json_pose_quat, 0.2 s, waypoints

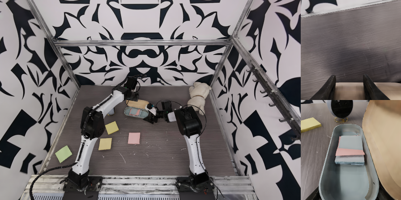R 448 -27 12, 21 90 -39, 97 -23 -1, 74. L 550 65 102, 55 -10 -83, -19 -98 -1, 45. Camera -118 -66 901, 62 1 -78, 1 -100 0
{"right": {"position": [0.448, -0.027, 0.012], "rotation": [0.345, -0.654, -0.517, -0.431], "gripper": 0.074}, "left": {"position": [0.550, 0.065, 0.102], "rotation": [0.022, 0.951, -0.092, 0.293], "gripper": 0.045}}

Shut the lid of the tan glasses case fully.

{"right": {"gripper": 0.033}, "left": {"position": [0.548, 0.064, 0.107], "rotation": [0.025, 0.950, -0.093, 0.297], "gripper": 0.046}}
